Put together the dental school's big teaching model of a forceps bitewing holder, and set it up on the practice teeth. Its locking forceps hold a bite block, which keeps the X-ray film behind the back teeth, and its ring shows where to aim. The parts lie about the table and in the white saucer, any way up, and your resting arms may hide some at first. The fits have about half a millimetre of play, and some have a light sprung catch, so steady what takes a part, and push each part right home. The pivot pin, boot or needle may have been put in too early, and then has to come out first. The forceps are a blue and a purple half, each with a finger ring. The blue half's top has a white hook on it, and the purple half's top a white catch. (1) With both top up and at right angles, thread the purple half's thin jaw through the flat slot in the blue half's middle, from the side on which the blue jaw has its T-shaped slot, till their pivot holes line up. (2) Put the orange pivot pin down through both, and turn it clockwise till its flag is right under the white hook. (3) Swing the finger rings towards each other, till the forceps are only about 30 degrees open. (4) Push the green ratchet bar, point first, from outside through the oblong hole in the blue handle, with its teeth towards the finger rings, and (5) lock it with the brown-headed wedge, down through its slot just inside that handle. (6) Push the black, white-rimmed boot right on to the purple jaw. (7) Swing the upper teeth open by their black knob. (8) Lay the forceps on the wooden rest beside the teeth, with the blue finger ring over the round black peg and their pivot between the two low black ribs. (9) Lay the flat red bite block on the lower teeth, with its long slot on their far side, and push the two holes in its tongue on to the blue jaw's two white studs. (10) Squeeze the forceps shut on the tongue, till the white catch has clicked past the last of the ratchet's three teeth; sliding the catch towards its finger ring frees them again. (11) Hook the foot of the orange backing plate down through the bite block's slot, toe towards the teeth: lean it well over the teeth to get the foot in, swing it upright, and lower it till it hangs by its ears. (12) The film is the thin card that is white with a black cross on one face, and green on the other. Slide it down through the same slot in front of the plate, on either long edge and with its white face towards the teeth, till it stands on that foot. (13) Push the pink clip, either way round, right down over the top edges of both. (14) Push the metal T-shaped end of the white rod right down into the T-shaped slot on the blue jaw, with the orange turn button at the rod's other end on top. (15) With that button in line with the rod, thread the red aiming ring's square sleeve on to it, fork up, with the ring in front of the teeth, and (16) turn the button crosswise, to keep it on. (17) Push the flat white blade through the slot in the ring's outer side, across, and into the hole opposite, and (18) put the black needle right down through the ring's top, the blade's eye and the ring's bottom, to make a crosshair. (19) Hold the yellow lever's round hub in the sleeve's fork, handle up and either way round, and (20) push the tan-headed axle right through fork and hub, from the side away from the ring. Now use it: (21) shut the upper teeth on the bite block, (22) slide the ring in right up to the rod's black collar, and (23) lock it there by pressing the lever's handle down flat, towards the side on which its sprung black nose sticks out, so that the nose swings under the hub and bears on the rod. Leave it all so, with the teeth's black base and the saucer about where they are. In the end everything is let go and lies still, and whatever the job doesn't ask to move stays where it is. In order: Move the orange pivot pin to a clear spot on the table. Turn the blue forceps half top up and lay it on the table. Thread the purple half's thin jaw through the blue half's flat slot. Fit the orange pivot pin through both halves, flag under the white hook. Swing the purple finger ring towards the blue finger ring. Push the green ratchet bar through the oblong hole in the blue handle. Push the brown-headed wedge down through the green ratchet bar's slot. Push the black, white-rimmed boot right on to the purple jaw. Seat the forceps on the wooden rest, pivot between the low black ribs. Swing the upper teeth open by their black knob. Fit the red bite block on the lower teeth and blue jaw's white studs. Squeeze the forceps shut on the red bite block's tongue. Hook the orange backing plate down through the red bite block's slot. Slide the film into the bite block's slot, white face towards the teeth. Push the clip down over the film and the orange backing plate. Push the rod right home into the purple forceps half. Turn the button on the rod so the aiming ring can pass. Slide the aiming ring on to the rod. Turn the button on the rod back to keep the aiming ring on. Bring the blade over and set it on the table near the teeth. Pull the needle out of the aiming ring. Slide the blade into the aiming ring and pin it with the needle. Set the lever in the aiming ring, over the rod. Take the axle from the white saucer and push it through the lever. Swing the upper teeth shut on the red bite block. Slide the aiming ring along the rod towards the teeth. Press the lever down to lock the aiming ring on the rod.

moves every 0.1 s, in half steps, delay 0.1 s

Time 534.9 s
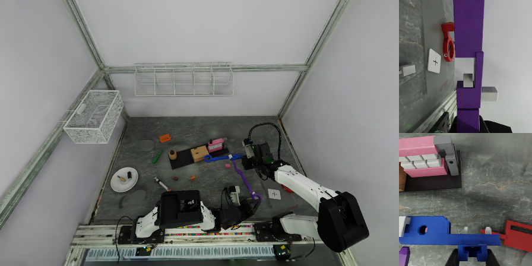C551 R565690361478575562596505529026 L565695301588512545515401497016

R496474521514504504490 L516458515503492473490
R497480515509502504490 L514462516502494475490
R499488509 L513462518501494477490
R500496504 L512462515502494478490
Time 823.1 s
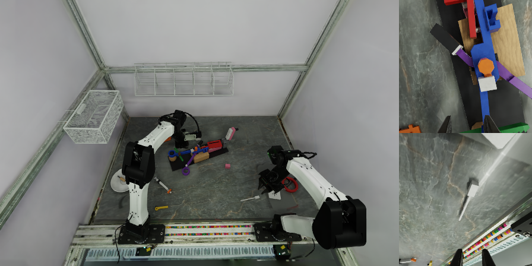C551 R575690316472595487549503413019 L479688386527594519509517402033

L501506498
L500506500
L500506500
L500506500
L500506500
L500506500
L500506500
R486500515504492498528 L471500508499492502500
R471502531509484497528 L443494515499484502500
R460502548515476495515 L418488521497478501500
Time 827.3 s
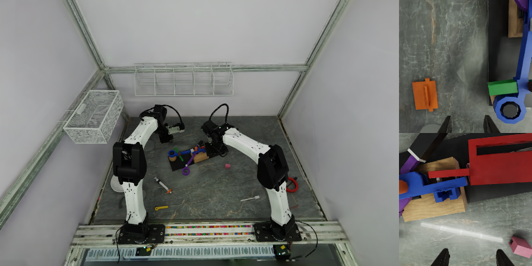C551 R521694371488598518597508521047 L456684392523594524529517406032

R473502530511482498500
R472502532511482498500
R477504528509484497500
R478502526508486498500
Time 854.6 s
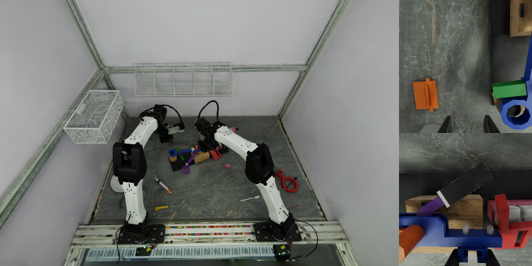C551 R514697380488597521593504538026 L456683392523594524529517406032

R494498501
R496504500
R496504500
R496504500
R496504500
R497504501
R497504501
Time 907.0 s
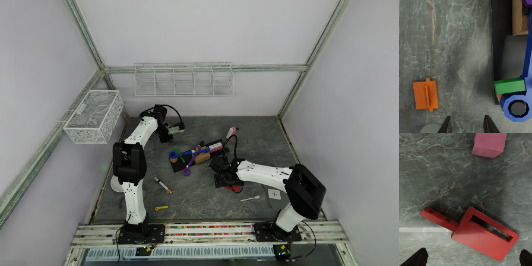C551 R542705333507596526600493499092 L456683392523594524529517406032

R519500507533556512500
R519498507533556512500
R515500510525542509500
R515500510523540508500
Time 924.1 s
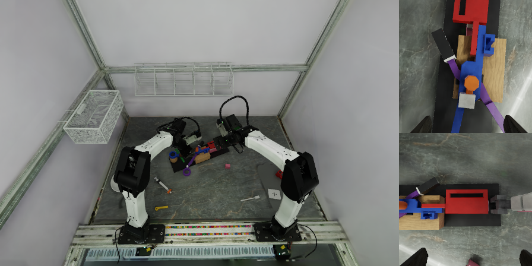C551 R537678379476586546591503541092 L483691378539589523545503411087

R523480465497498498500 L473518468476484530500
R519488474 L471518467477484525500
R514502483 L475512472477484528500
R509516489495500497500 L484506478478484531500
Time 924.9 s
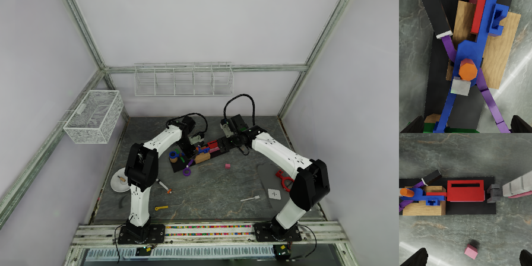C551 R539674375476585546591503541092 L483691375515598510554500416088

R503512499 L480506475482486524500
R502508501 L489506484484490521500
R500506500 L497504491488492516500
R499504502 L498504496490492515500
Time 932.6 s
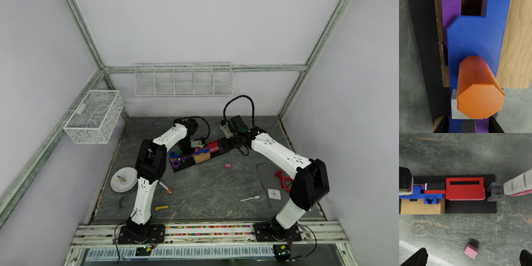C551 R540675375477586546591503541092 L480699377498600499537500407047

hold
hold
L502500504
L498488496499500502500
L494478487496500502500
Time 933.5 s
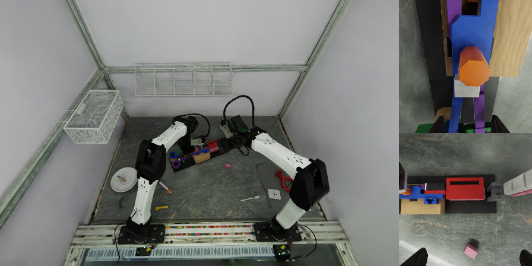C551 R540675375477586546591503541092 L481692378499600501537502407047

L497492491
L497496491
L497496493
L499496494
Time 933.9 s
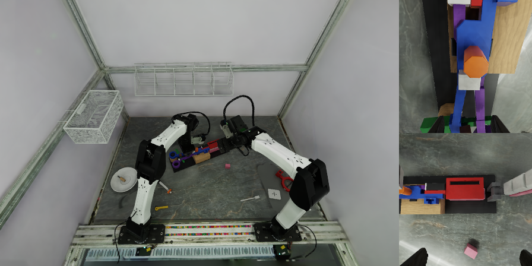C551 R540675375477586546591503541092 L480692378498600500537501407047

L499496494
L499496494
L498496496
L498496496
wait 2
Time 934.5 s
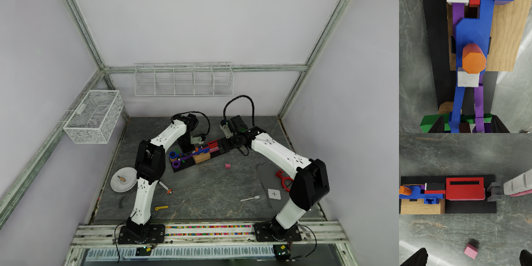C551 R540675375477586546591503541092 L480691377499600500537501407047

hold
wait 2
L495478492496498502500
L491454485493496503500
L490438512503482499540
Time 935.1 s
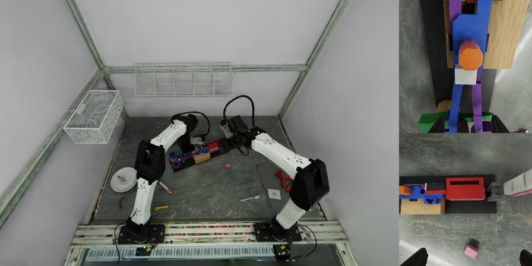C551 R540675375477586546591503541092 L480690376497600498538499407047

L489436540516472494540
L477462551519460493524
L463488554516452494500
L457500560519448493500
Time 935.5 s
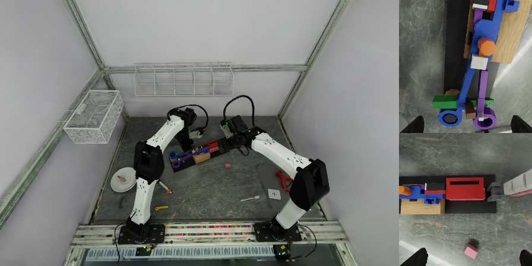C551 R540675375477586546591503541092 L476683379500600503552503415089

L459504564522448492500
L462510563522448492500
L463510564522448492500
L462512566523448493500
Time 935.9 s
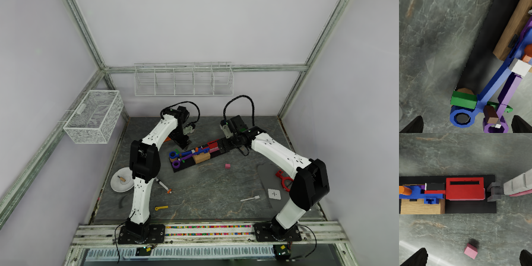C551 R540675375477586546591503541092 L470684384501600509570506429089

L460512567523446493500
L458514566523446493500
L459514568523446493500
L457518567523446493500
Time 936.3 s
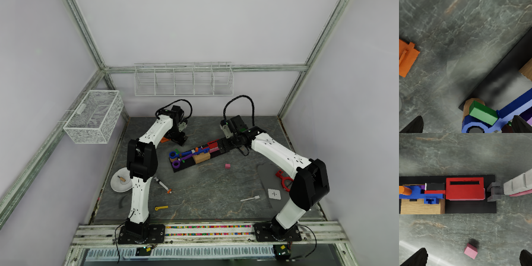C551 R540675375477586546591503541092 L463687390500599517588509453089

L456520569523446493500
L455528566520446494500
L454532568520446494500
L455542566519446496500
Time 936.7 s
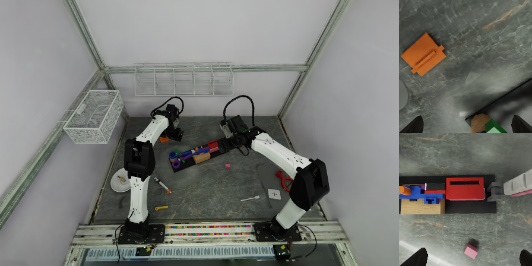C551 R540675375477586546591503541092 L457687396498596526597508478089

L453552565517446496500
L451562561514448497500
L449562560513448499500
L452556560513452499500
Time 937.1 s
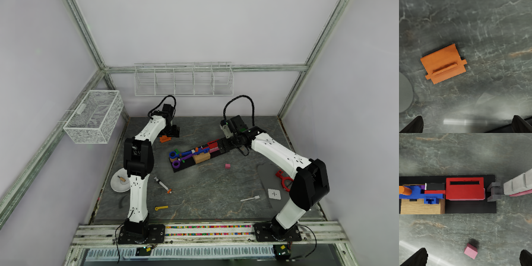C551 R540675375477586546591503541092 L451692401493595531600507503089

L458548558513456499500
L464536556514464500500
L474524548514474500500
L477520543513478501500
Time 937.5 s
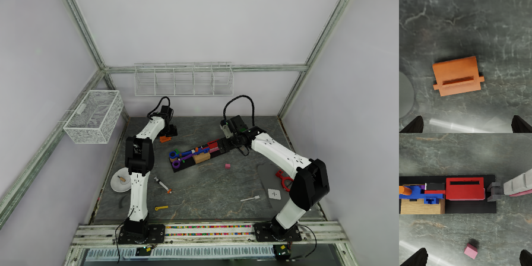C551 R540675375477586546591503541092 L447697405488594532598505521089

L479522541511480502500
L477526540511480502500
L475530539509482501500
L477530533508484503500
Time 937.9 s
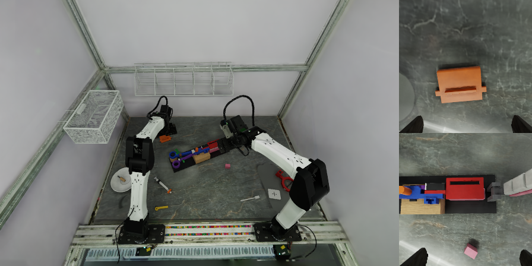C551 R540675375477586546591503541092 L446698407487593534596503529089

L477528535508486503500
L479528536507486504500
L483526534507490504500
L484524528505492503500
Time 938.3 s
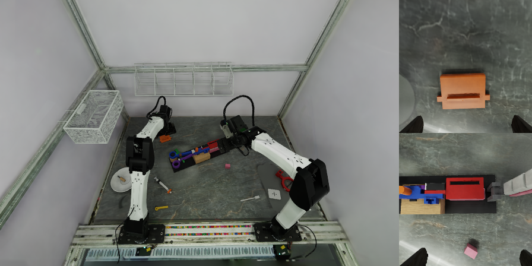C551 R540675375477586546591503541092 L445699409485593535594502534089

L486524522504494505500
L486522522504496505500
L486522522504496505500
L489522521504496505500
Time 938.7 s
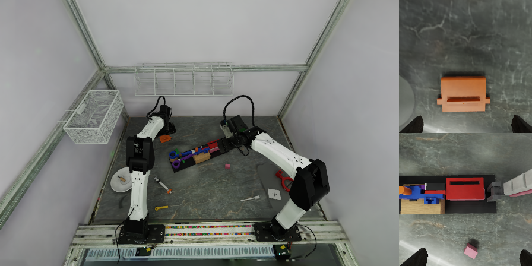C551 R540675375477586546591503541092 L444699409485592535594502535089

L488520519
L492512512
L496500509
L498494506
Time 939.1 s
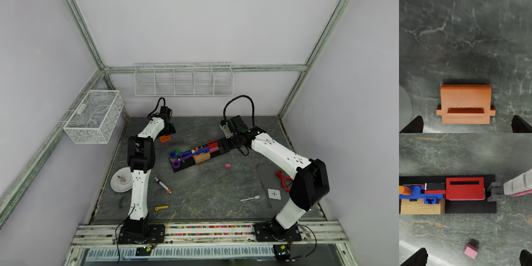C551 R540675375477586546591503541092 L443702411483592535593504537089

L501496503
hold
L502502497
L500502496
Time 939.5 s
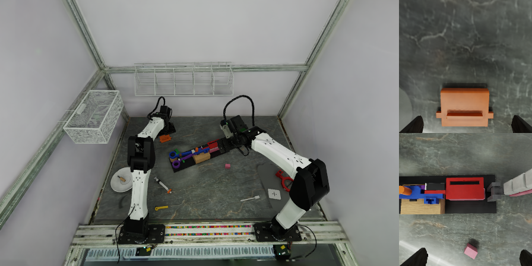C551 R540675375477586546591503541092 L443702412482591537593503537089

L500502496
L500502496
L502502497
L502502497
L502502497
L500502496
L498518503497502498500
L495530508
L492540512498504496500
L494534513
L497524515
L502520515
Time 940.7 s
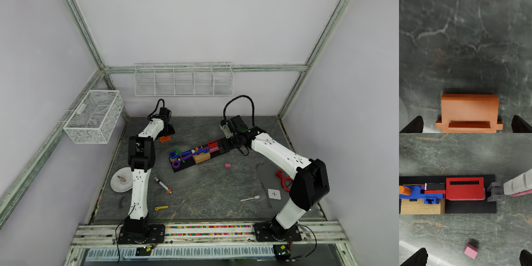C551 R540675375477586546591503541092 L441707412483592535593503538089

L503522514
L502528511499504497500
L502522508
L501518510
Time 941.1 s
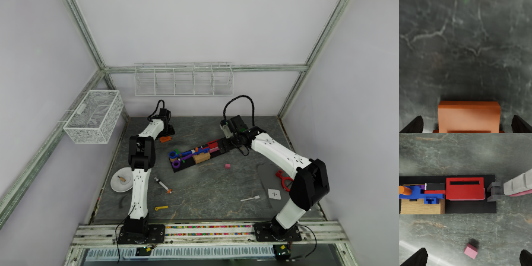C551 R540675375477586546591503541092 L441710413483592534593503537089

L500514514
L500508514
L501506513
L504500512
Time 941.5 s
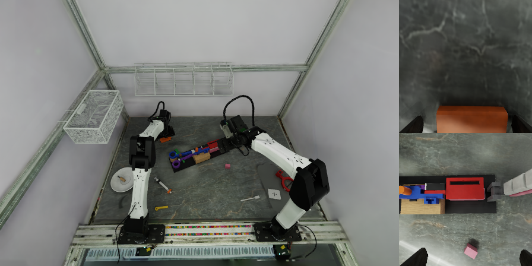C551 R540675375477586546591503541092 L441712413483593534593504538089

L504498512
L505498510
L505498510
L503498509
L502500508
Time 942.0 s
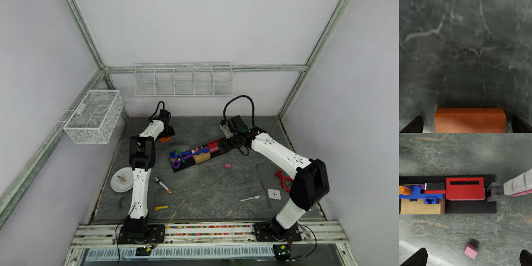C551 R540675375477586546591503541092 L441712414484592535593503537089

L501500506
L499502502
hold
hold
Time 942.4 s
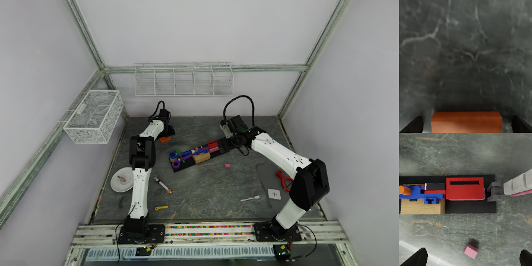C551 R540675375477586546591503541092 L441712415485592536593502536089

hold
L501500498497500501465
L501500498497500501465
L499500497497500501481
L500502493497500501490
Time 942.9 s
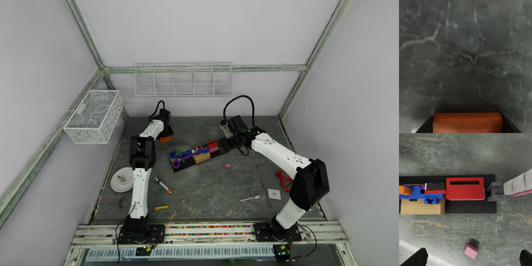C551 R540675375477586546591503541092 L441711415485592536593502536064

L500502493497500501490
L500502496497500501490
R486496484506492506500 L505490489497498498490
R474494467512484510500 L508476484493498496490
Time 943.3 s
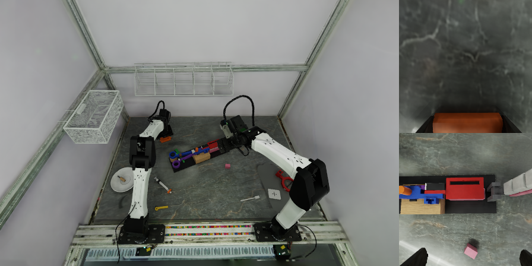C551 R540676374477586545591503541092 L441712415485592535593502536064

R464486453519478515500 L511466479493498493490
R452464453526474522500 L515454476492498490490
R451458450530472524500 L529444469495496485490
R458470440525474521500 L543428463497494482490
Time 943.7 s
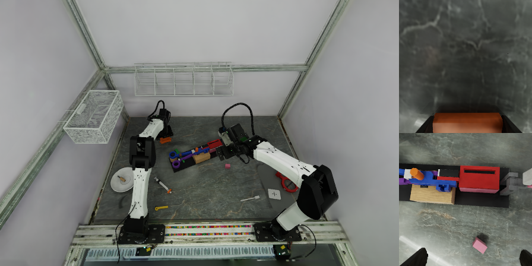C551 R536678365468582547586505551092 L442711411487595529593502536064

R463482429520474517500 L554414456499494476490
R468482446517478514500 L548416462502494478490
R468480446518478516500 L555420455500496478490
R463480443521476518500 L560432448495496478490
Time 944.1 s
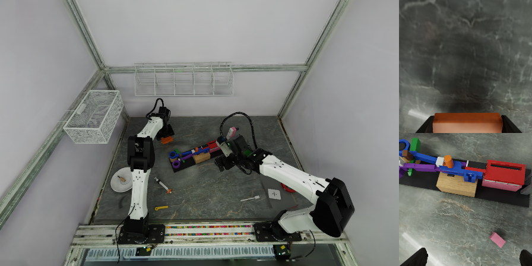C551 R532679354458578547579506561092 L446702406495596527592494538064

R459484426523472520500 L564438437492496476490
R466478450520480517500 L551446450494496480490
R465476454519480519500 L552444445492494478490
R466480450519480519500 L555444440489492476490
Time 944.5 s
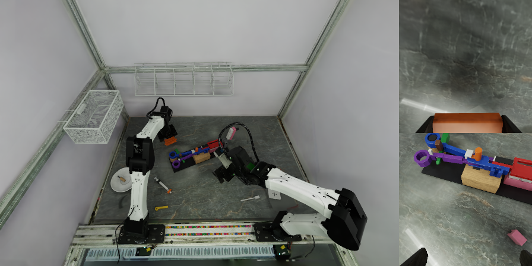C551 R528680343448572546571506570092 L453698400503598522591488540065

R464488430518474516500 L565444425484490473490
R467484443516478515500 L557448437488492478490
R478476479515490514500 L557448437486492477490
R487474501511498512500 L555452436484490478490
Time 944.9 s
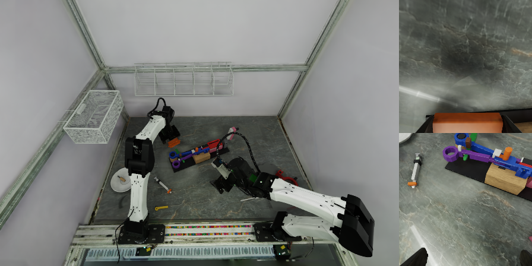C551 R524682332440568542561506579092 L460693392512598514588483544065

R491476506509500508500 L556452427480488475490
R494480506507500507500 L561450420478486474490
R496480507507500507500 L567446417477488476490
R496480507507500507500 L571444415476488475490
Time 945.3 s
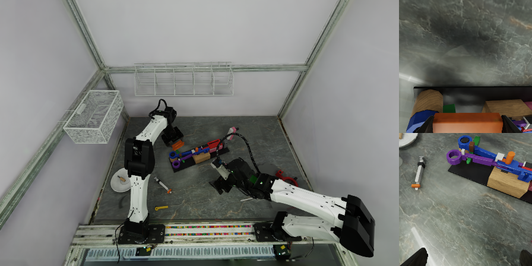C551 R524681333439567542561506579092 L466691385520598506584479550065

R497484505506500506500 L572446418476488478490
R498490503 L571450412472486477490
L569452411471486479490
L567452410469484478490
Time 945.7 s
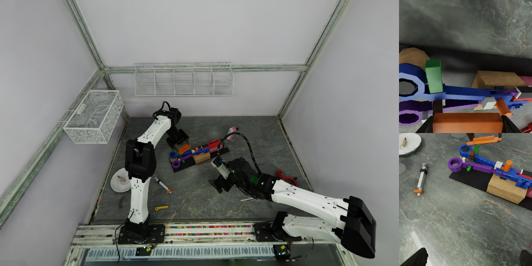C551 R523679333437564544561506579092 L477686375530595495579478557065

L568454408468484479490
L571454408468486479490
L567458414470486483490
L566462412468486484490
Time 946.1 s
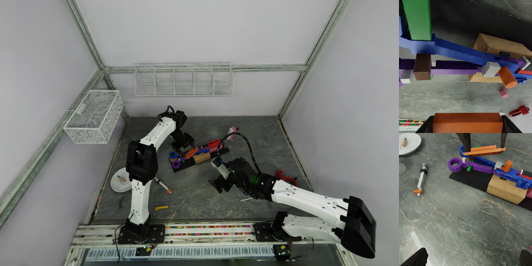C551 R523679333437564544561506579092 L487683365538591484574480564065

L566466412466486486490
L559468415468486487490
L561476416468488487490
L560480417467488488490
